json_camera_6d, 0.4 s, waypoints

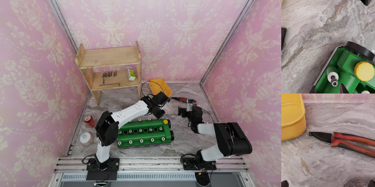R 355 114 934, -3 -42 91, 100 -1 3, 95. L 131 138 822, 35 35 87, 62 61 -49, 29. Camera 885, 0 -63 -77
{"right": {"position": [0.355, 0.114, 0.934], "rotation": [0.004, -0.909, -0.417, 0.999, -0.010, 0.030], "gripper": 0.095}, "left": {"position": [0.131, 0.138, 0.822], "rotation": [0.697, -0.717, 0.002, 0.624, 0.605, -0.494], "gripper": 0.029}}

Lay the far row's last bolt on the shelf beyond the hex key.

{"right": {"position": [0.355, 0.114, 0.934], "rotation": [0.004, -0.909, -0.417, 0.999, -0.010, 0.031], "gripper": 0.095}, "left": {"position": [0.134, 0.174, 0.851], "rotation": [0.722, -0.691, 0.022, 0.604, 0.615, -0.506], "gripper": 0.030}}
